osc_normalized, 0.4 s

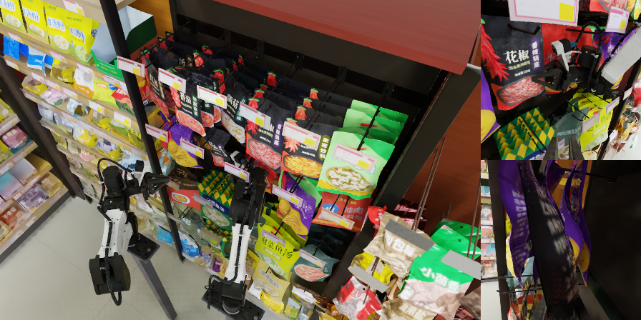R 434 65 1178, 25 97 8, 96 -26 13, 18. L 196 178 1243, 75 -66 -1, -66 -75 10, 9. Camera -302 -446 2273, 54 33 -77, 52 -85 0

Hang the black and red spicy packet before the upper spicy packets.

[-0.086, -0.001, -0.007, 0.000, 0.000, 0.000, 0.94, 0.000, 0.000, 0.000, 0.000, 0.000, 0.000, 0.79]
